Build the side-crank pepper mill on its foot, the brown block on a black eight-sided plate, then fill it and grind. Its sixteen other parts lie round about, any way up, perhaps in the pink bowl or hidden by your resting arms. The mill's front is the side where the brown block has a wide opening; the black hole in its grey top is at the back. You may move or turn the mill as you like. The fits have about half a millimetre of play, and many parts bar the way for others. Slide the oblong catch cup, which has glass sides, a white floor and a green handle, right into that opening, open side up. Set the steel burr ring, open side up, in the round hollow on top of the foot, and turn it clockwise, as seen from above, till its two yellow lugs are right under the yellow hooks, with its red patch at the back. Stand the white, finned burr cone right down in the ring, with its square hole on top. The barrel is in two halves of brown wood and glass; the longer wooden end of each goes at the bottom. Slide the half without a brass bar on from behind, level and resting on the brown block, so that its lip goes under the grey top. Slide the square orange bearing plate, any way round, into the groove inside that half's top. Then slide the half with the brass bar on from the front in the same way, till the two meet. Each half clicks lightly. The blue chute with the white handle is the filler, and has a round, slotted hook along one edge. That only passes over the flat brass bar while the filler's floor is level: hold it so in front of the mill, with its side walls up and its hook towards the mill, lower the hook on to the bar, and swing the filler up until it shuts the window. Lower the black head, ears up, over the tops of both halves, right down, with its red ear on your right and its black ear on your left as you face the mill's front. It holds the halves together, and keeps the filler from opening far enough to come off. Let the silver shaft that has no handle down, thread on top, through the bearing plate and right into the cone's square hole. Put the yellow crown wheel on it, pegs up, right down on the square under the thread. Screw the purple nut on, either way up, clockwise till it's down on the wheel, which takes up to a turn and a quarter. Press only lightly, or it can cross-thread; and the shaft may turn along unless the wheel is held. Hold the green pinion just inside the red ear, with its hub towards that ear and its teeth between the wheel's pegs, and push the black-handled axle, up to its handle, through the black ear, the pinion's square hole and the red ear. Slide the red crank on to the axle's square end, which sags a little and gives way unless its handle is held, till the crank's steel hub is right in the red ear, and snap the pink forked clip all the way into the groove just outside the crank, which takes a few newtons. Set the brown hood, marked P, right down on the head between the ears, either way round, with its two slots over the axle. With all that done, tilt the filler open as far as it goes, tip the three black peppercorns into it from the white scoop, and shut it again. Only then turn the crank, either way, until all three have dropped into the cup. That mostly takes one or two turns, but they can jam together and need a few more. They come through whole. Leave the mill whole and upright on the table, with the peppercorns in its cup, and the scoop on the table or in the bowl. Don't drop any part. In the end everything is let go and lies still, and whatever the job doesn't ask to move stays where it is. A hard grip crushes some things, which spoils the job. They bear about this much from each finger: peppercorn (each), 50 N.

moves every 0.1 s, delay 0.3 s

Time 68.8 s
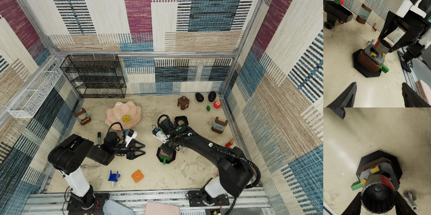C551 R504701343477596518561500579048 L473702345599514503510445417067

R501504501
R502507504500501500490
R502507504
R501505505
R499502506
R499501506
R499501506
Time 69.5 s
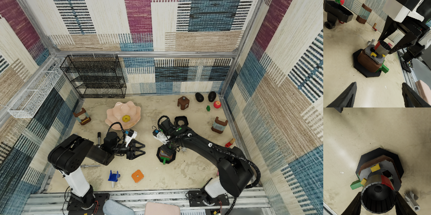C551 R505702342478596516561500579048 L473702345599514503511444418067

R499501505
R500502503
R500502502
R500502501
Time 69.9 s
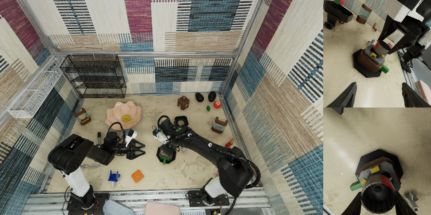C551 R504702343477596518561500579048 L473702345599514503510444418067

R500502500
hold
hold
hold
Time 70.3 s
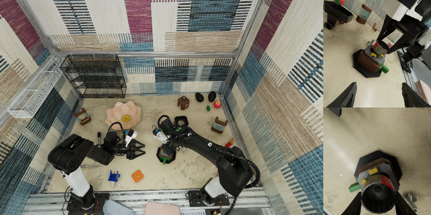C551 R504703344477596518561500579048 L473702345599514503510445417067

hold
R500502500
R500503500
R500506500
R501509500
R501512500
R500512500
R499508501
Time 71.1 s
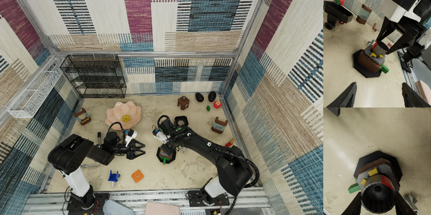C551 R504703344477596518561500579048 L473702345599514503510445417067

R499504501
R500502500
hold
hold
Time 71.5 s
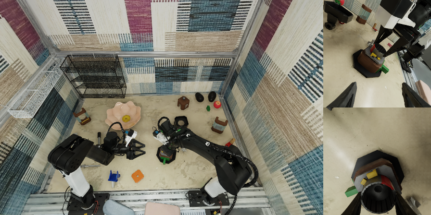C551 R504706344478596518561499579048 L473702345599514503510445417067

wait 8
R499502499500503500490
R499501499500505500490
R499501499500513500490
R499501499499521501490
R500501500499528501490
R500501499499531501490
R500501500499532501490
R501501500499532501490
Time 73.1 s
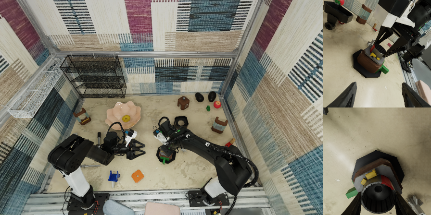C551 R504706344479596520569500573048 L473702345599514503510445417067

R501501500499532501490
R501501500498532501490
R501501499498527500490
R501501499498523500490
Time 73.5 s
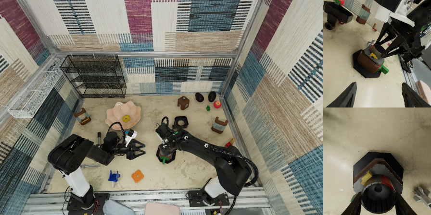C551 R504706344485595526587500549048 L473702345599514503510445417067

R502501498497516499490
R503501496497512499490
R502501495497508499490
R503501495497506499490
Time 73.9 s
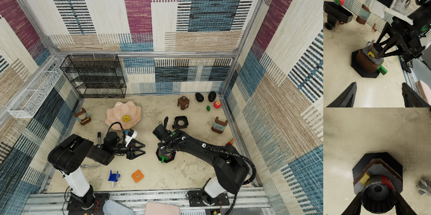C551 R503706345490595530595500531048 L473702345599514503510445417067

R502501494497505499490
R502501494497504499490
R502501494497504499490
R501500495497502499490
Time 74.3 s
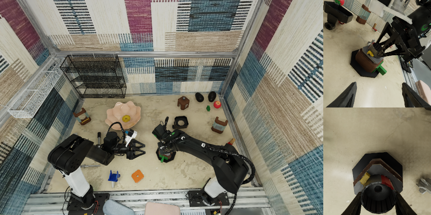C551 R503706346491595530596500528048 L473702345599514503510445417067

R501500496
R501500496
R502500496
R502500496
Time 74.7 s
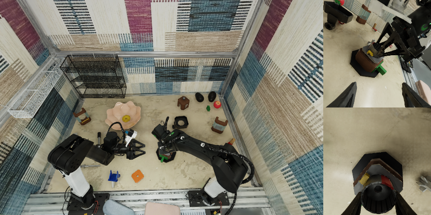C551 R503706346492595530597500523048 L473702345599514503510445417067

R501500496
R501500496
R501500496
R501500497
R501500498
R501500498
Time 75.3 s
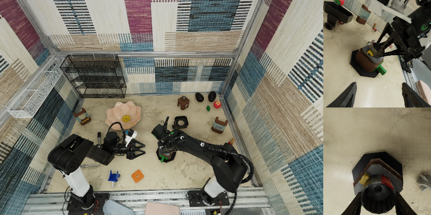C551 R503706345493595530597500522048 L473702345599514503510445417067

hold
hold
hold
R500500500500504500490
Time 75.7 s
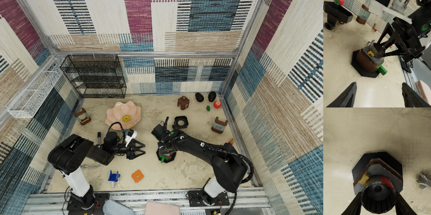C551 R504706345493596529597500524048 L473702345599514503510445417067

R500501500499509501490
R500501500499515501490
R499501501500521501490
R499501502500522501490
R499501503501521501490
R500501504501516501490
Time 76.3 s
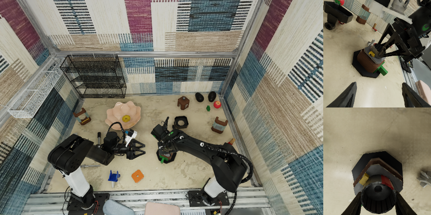C551 R504706344495596528598500518048 L473702345599514503510445417067

R501501505502511501490
R501501505502508500490
R501501505502506500490
R501501505502505500490
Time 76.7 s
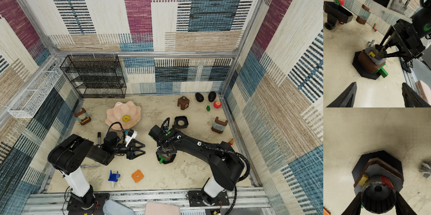C551 R503706343498596527600501504048 L473702345599514503510445417067

R501501506502505500490
R501501506502504500490
R501501506502503500490
R501501505502503500490
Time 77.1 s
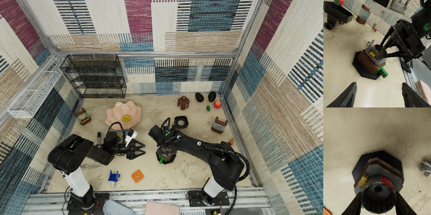C551 R503706343498596527600501501048 L473702345599514503510445417067

R501501505502502499490
R501501505
R501501505
R501501505
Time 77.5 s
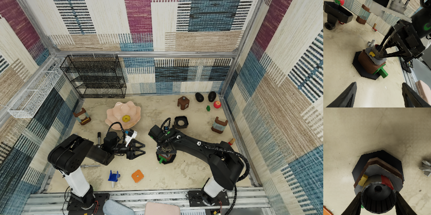C551 R503706343499596527600502499048 L473702345599514503510445417067

R500501504
R499501503
R499501503
R499501503
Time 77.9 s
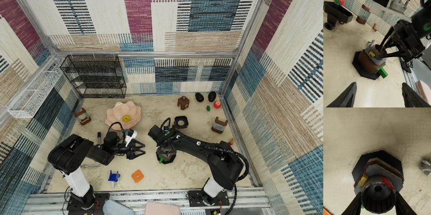C551 R503706343499596527600501498048 L473702345599514503510445417067

R500501503
R500501503
R499501503
R499501503
R499501503
R499501503
R500500501
R500500500500500500490
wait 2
R500500500500500500515
R500500500500500500515
R500500500500500500512
R499496499
R498495499
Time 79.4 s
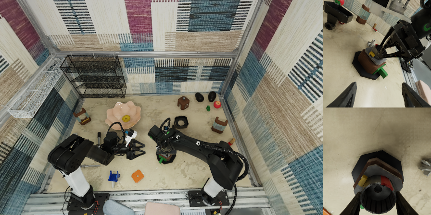C551 R503707343501596527600499497061 L473702345599514503510445417067

R498495499
R499493499
R499492499
R499486497
R498482496
R497474495
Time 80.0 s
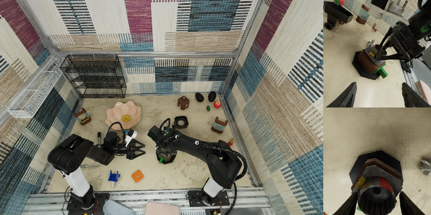C551 R503707343502596527600499497062 L473702345599514503510445417067

R496468495
R496470494
R497476494
R498485495
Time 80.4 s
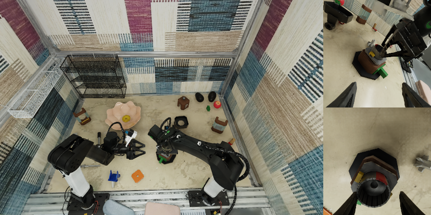C551 R504704342502596526600499497062 L473702345599514503510445417067

R498491496
R497492498
R496492499
R495492500
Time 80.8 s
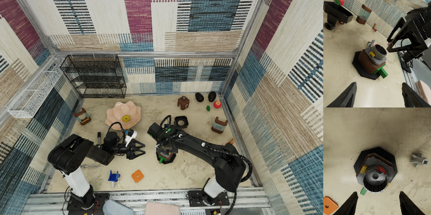C551 R504698341502596526600499497062 L473702345599514503510445417067

R494492500501499503500
R495493500501499503500
R497495500
R498498500
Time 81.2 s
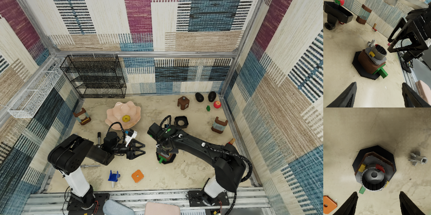C551 R504698341502597526600499497062 L473702345599514503510445417067

R498500500
R498501499
R499501499
R499501499
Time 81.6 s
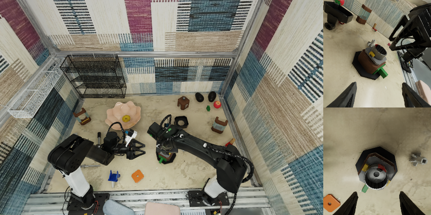C551 R504696341500596527600501497062 L473702345599514503510445417067

hold
R497503497503503499523 L497499501
R495505494506507498523 L494497501
R492509488512515496520 L486493502
R493514486518522494508 L481490501
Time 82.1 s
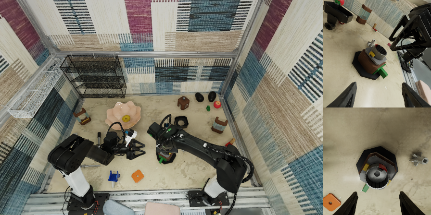C551 R503696341500596527600501497067 L473702345599514503510445417067

R495518486521527492500 L480491500
R497520490522530492500 L482495498498502502500
R501518496522530493500 L488500496497503502500
R505513498522529493500 L492502495497503502500
